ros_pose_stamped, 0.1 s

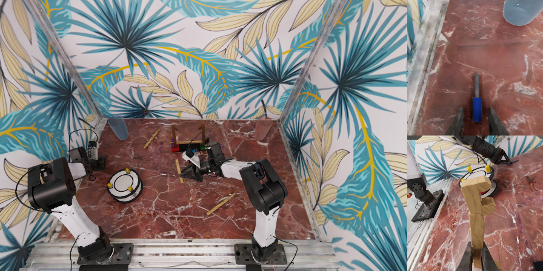R 298 20 120, -15 94 -30, 93 3 -36, 11. L 425 465 23, 69 6 -72, 9 -100 0, 29. Camera -110 -60 911, 63 -2 -78, 0 -100 2
right_pose: {position: {x: 0.2981, y: 0.0202, z: 0.1199}, orientation: {x: -0.631, y: -0.500, z: -0.292, w: 0.517}}
right_gripper: {position: 0.0112}
left_pose: {position: {x: 0.4245, y: 0.4647, z: 0.0229}, orientation: {x: -0.927, y: -0.040, z: -0.372, w: 0.016}}
left_gripper: {position: 0.0289}

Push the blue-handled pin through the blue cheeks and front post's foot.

right_pose: {position: {x: 0.2981, y: 0.0203, z: 0.1201}, orientation: {x: -0.631, y: -0.499, z: -0.292, w: 0.517}}
right_gripper: {position: 0.0000}
left_pose: {position: {x: 0.4315, y: 0.4637, z: 0.0163}, orientation: {x: -0.925, y: -0.037, z: -0.378, w: 0.016}}
left_gripper: {position: 0.0301}
